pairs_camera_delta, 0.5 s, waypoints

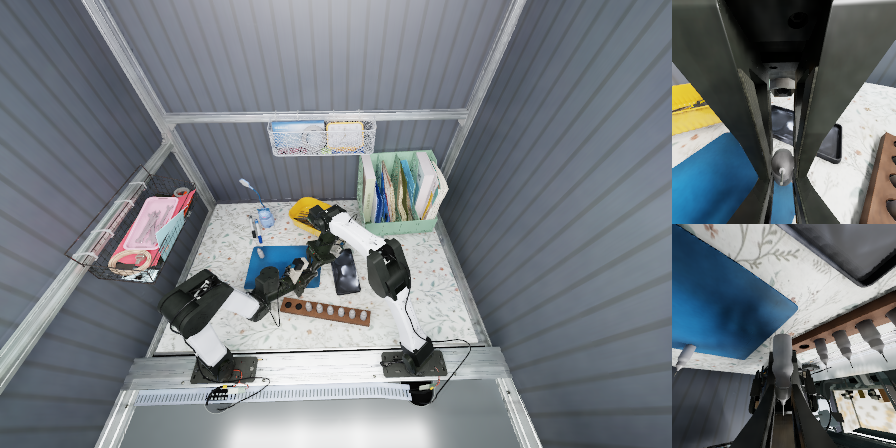R -86 159 867, -40 79 46, 59 61 -53, 15. L -88 182 893, 78 -29 55, 59 62 -51, 19. Camera 892, -1 -63 -77

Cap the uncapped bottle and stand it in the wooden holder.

R: position x=+11 y=-1 z=+9 rotation rx=-11.1 ry=-10.9 rz=+9.6 grip=-5 | L: position x=-1 y=+0 z=-1 rotation rx=+0.0 ry=+0.1 rz=+0.1 grip=-4
